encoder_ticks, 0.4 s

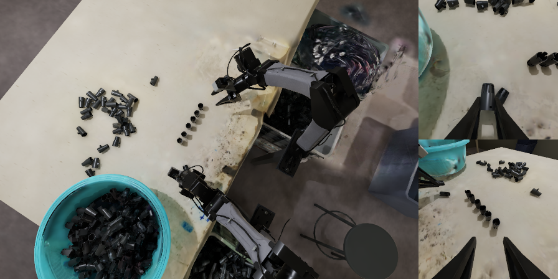R joints -22 105 64 -23 -55 -59, 413 -201 110, 54 67 -51, 78 -63 -1, 46. L joints -11 88 38 3 -7 -8, 375 145 61, 68 1 -73, 0 -100 -2, 23. Camera 288 80 848, 9 -15 -98, -87 -50 0
1803,3248,2776,1787,1428,1372,46,1924,3052,2478,2088,1965,1959,23

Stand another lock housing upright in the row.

1803,3248,2776,1787,1428,1372,47,1886,3265,2896,1514,1966,1735,10
